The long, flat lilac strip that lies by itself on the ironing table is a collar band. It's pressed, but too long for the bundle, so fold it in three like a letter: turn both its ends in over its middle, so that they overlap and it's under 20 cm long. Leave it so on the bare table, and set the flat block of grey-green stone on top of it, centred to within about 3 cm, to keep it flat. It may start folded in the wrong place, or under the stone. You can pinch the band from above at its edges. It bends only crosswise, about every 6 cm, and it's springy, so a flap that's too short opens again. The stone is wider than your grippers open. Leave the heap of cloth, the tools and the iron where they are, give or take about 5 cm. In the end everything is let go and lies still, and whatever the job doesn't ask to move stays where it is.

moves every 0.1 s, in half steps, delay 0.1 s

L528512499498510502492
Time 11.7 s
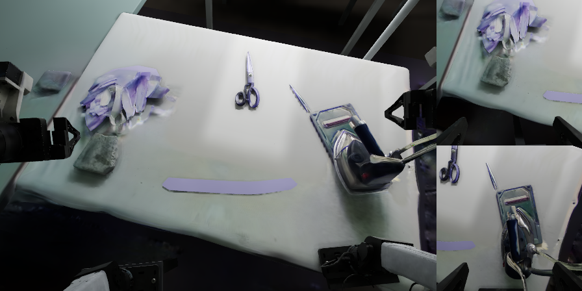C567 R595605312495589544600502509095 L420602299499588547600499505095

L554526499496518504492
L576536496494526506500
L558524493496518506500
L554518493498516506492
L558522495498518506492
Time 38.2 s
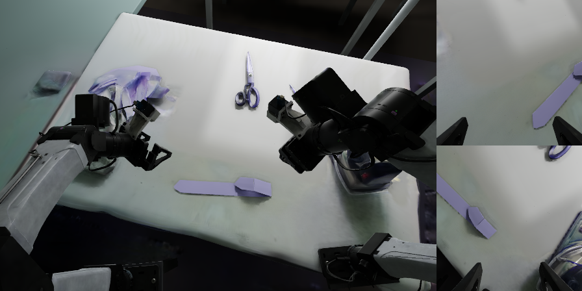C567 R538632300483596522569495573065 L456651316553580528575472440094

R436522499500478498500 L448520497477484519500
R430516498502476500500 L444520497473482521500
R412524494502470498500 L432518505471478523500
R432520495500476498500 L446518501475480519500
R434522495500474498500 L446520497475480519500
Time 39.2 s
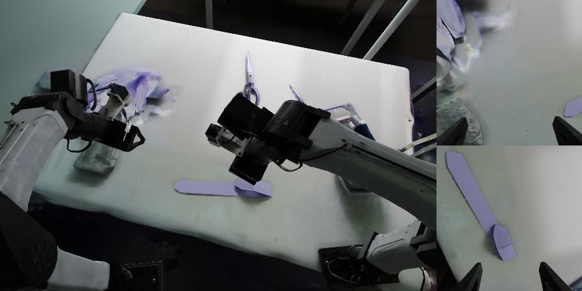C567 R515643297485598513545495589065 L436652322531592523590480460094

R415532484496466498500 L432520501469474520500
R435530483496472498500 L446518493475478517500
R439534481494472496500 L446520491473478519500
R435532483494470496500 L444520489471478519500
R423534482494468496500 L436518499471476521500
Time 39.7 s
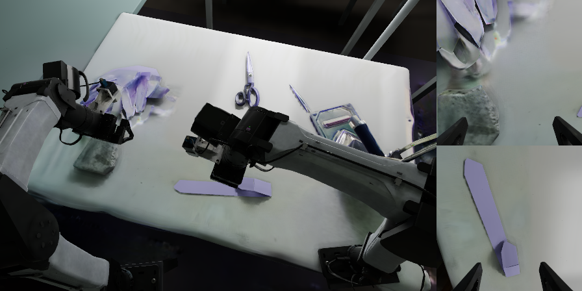C567 R503649296485598510531495595065 L427653325520597516595486472094

R443534477494472494500 L446520493473478517500
R457534476492476492500 L453520486473480517500
R465528478492478494500 L461518482475482515500
R465524482492480494500 L463516486477484513500
R471526478492480494500 L467518486477484511500
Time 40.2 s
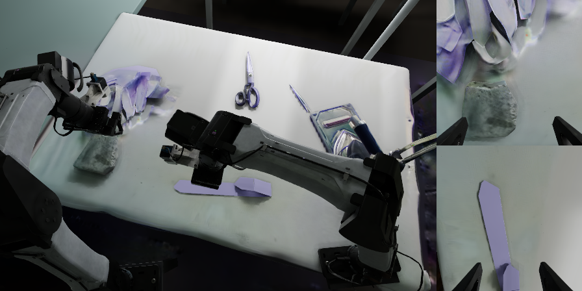C567 R490654295485599506517497599065 L417653328509599510598493483094

R477524479494482494500 L471518484480486509500
R483522479494484494500 L477518485480488509500
R485518479494486494500 L479516483482490509500
R485518481494488494500 L479516485484490507500
R485518481494488494500 L481516485484490507500
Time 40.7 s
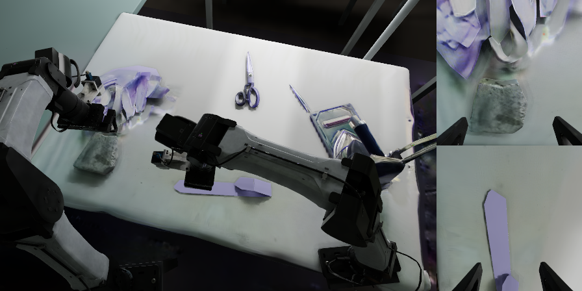C567 R486657294486599504510497599065 L413654329505600506599496488094

R487520479492488494500 L479516485484490507500
R493518482492490494500 L485516485484492507500
R497516482494492494500 L489516483486492505500
R501512482494494494500 L493516482486494503500
R501510484494494496500 L493516484486494503500
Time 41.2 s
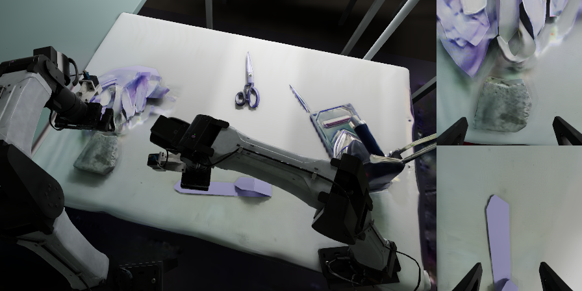C567 R485658293487599503508498600065 L411654329503600504599497490094

R499510484496494496500 L493516484486494503500
R499512484496494496500 L493516484488494503500
R499510486496496496500 L495514486490496501500
R501508490 L497508488492498502500
R500502496 L500506492
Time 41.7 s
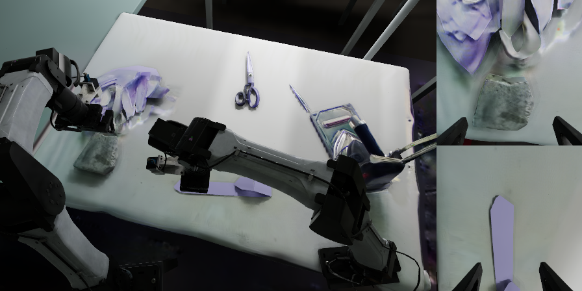C567 R484659292488599501505499600065 L411655327502600500600498492094

L500504496
hold
hold
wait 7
R486526497500500496500
R474548495500500492500
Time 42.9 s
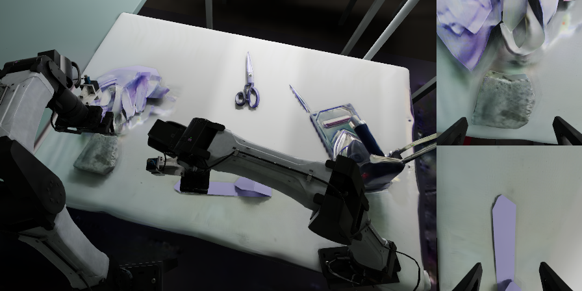C567 R484659291488599501505500600065 L410656327502600498600498493094

R474552493499500490500
R479554489499500488500
R482540491501502490500
R484532495502504492500
R490528495503504490500
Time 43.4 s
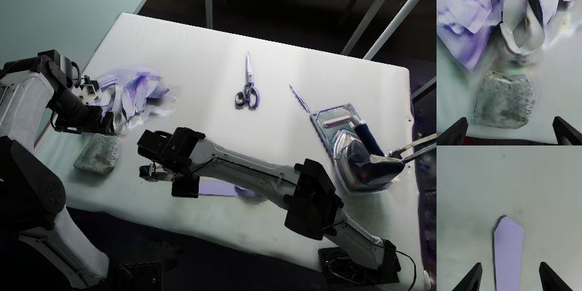C567 R478669290492600499503501600065 L410656327502600498600498493094

R494528496503504490500
R500520498502504492500
R508518498502504492500
R510516501502504494500
R508520500502504494500
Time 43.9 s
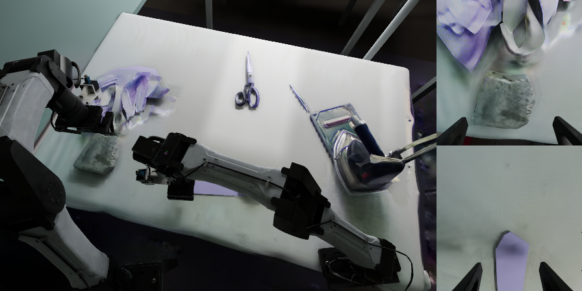C567 R475673289494600499503501600065 L410656327502600498600498493094

R508524500502504496500
R508528500502502494500
R508528500502502494500
R504516502504502498463
R504514502504502498463
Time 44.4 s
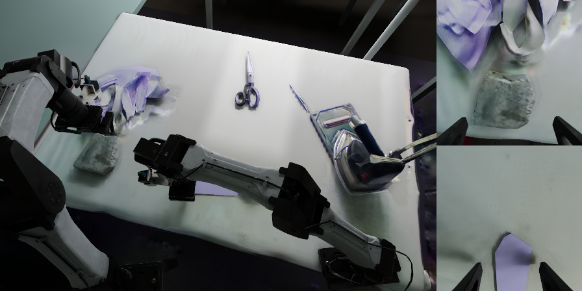C567 R476675289496600499504502600056 L410656327502600498600498493094

R506512502502502496480
R506510502502502496491
R506510502502502498491
R506508502502502498491
R506508500
R506508500
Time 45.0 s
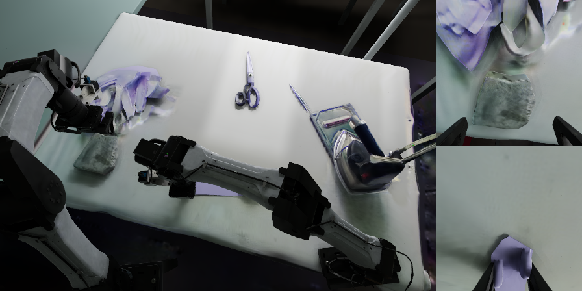C567 R476676289495600499504501600037 L410656327502600498600498493094

R506508500
R506508500
R506508500
R506508500
R506508500
R506508500
R506508500
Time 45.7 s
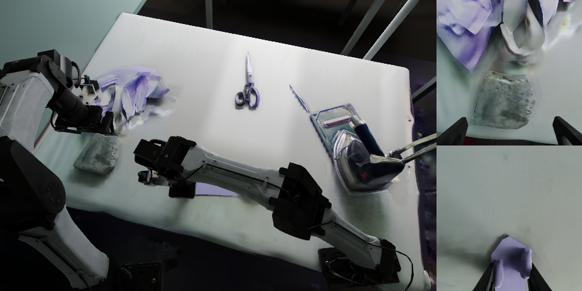C567 R476676289495600500505500600037 L410656327502600498600498493094

R506508500
R506508500
R506508500
R506508500
R508480500500500502490
R510452501500500506490
R514430501501500522490
R516408503502500538490
R512394505503500554490
R489388513505500568490
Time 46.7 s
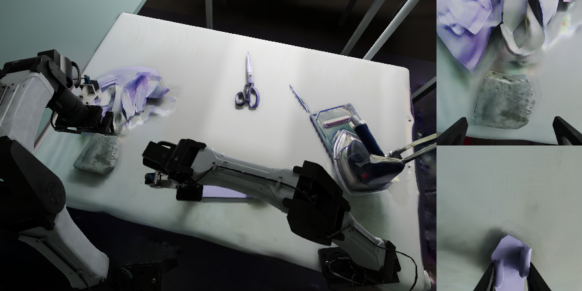C567 R482672286492600500505500600031 L410656327502600498600498493094

R479404519506498572500
R500500500500500500500
R500500500500500500500
R496504502
R512494493
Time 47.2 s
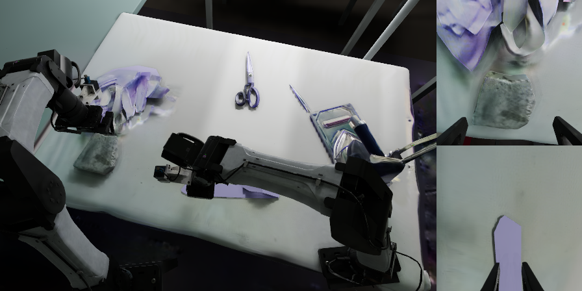C567 R485669287479598501507501600026 L410656327502600498600498493094

R498472502502500506500
R490464505503500510500
R490464505503500510500
R490464505501500510500
R490464505503500510500
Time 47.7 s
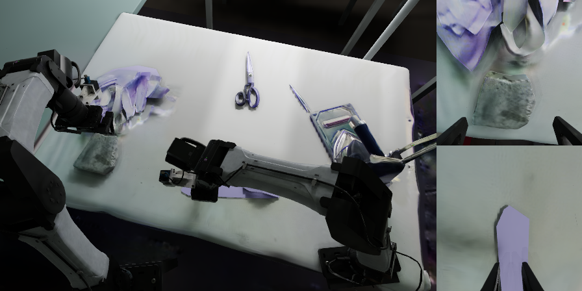C567 R488671286481598499507502600026 L410656327502600498600498493094

R490468505502500508500
R492478504
R494490502
R496496500
hold
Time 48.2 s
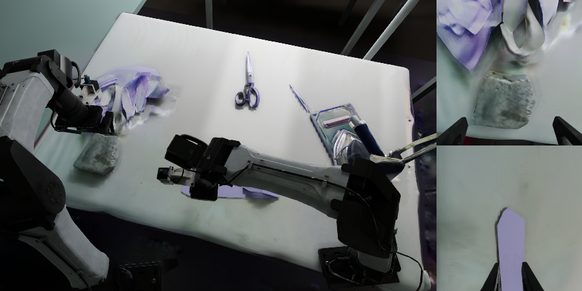C567 R486667287478597501507501600026 L410656327502600498600498493094

hold
hold
R502504498
R502504498
R502504500
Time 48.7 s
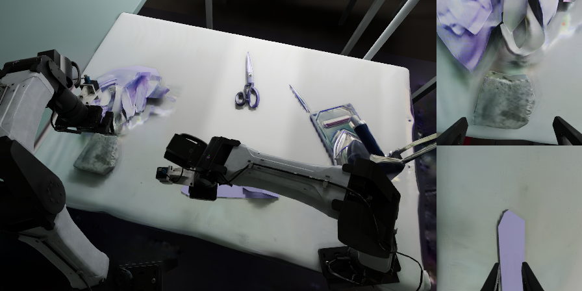C567 R486666287477597500507501600026 L410656327502600498600498493094

R502504500
R500504500
hold
R500500500500500500525
R500498500500500500525
R496498502500500492517
R492498504501498486500
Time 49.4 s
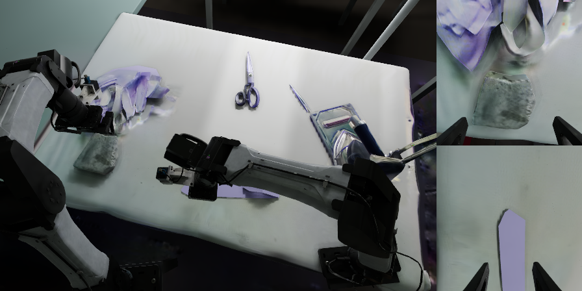C567 R486665287477597500507502600052 L410656327502600498600498493094

R490504505501498480506
R502526500500498470500
R512538493498496462506
R515538489498496460500
R515532489500496462506
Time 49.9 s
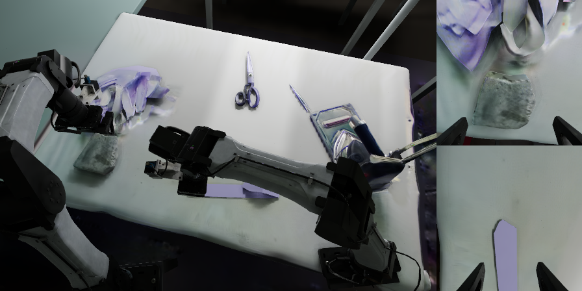C567 R481662289483599501507500600060 L410656327502600498600498493094

R516528491500496462500
R522528491500498468500
R527530489499498474500
R535532488497498478500
R525530489499498482500
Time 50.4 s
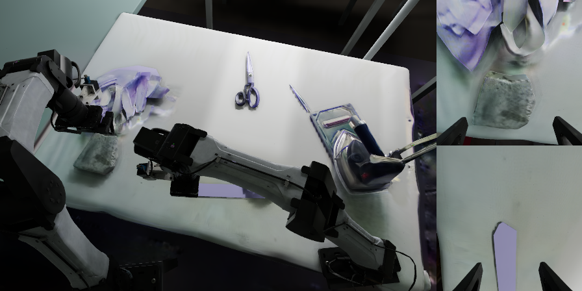C567 R480662289494600501505500600064 L410656327502600498600498493094

R516528491499498486500
R514528493501498488500
R510526495501498490500
R506520496500500492500
R504514498
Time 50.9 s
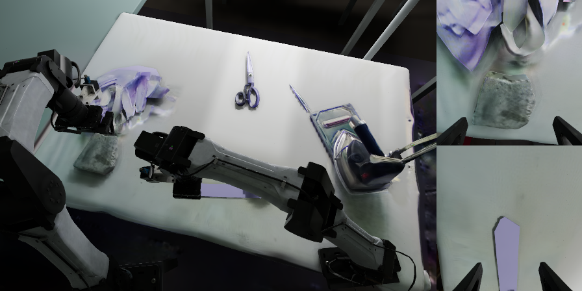C567 R481664288499600501504499600064 L410656327502600498600498493094

R504508498
hold
R496490502
R496490502
R496490502
R496492502
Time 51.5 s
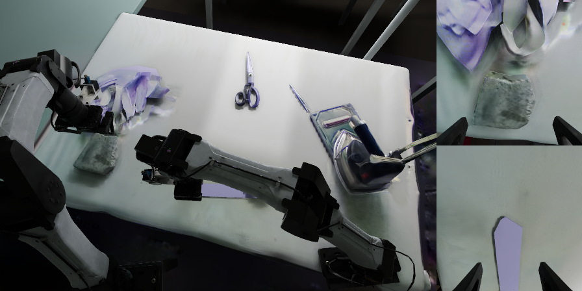C567 R482667288502600500504500600064 L410656327502600498600498493094

R498492500
R498494500
R498494500
R498494500
R498494500
R500510500
R500524498500500500500
R502534496
R498530498500498500500
R496522498
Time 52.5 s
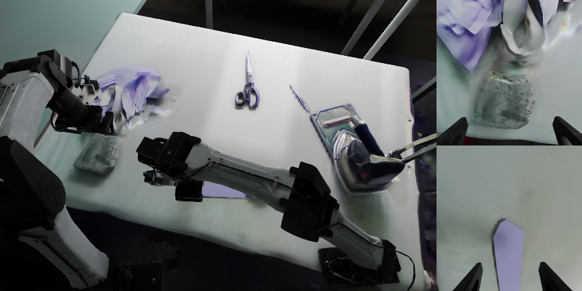C567 R483670288503600500505500600064 L410656327502600498600498493094

R492516500
R498522500
R498522500
R500524500
R498520500
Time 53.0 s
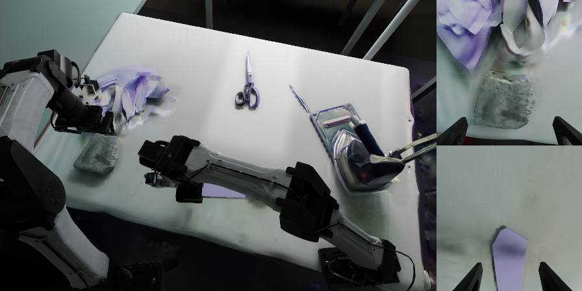C567 R483673288503600500504500600064 L410656327502600498600498493094

R500520500
R498514500500500500461
R500512500500500500461
R502512500500500500479
R502512498500500500490
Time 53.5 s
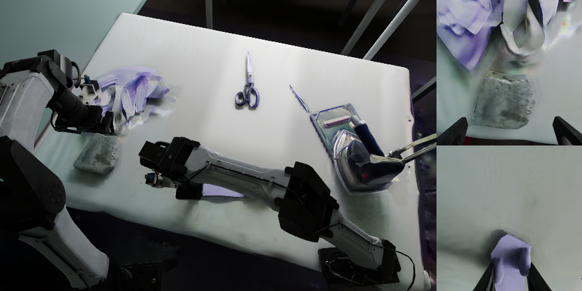C567 R482674288502600500504500600036 L410656327502600498600498493094

R502512498500500498490
R504512498500500498490
R504512498
R504510498
R502506500
